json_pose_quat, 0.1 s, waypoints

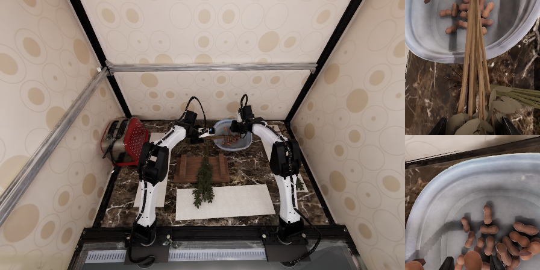R 577 -138 112, 57 28 -78, 2 -95 -32, 34. L 498 58 116, 36 -49 -79, -92 -7 -38, 50. Camera -127 67 896, 64 -1 -77, -1 -100 0
{"right": {"position": [0.577, -0.138, 0.112], "rotation": [0.160, -0.942, 0.039, -0.294], "gripper": 0.034}, "left": {"position": [0.498, 0.058, 0.116], "rotation": [0.042, 0.657, -0.682, 0.318], "gripper": 0.050}}

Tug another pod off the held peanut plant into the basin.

{"right": {"position": [0.578, -0.139, 0.111], "rotation": [0.157, -0.943, 0.044, -0.291], "gripper": 0.027}, "left": {"position": [0.499, 0.058, 0.117], "rotation": [0.043, 0.660, -0.680, 0.317], "gripper": 0.013}}
